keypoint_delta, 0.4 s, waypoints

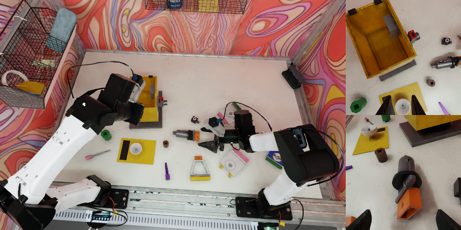R 122 813 339, -90 41 15, 23 14 96, 74. L -126 621 364, 24 82 53, 92 -1 -40, 25. Camera 853, 0 88 48, 100 0 0

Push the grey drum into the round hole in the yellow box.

R490502503500498511498488503 L500500500504500498496500502
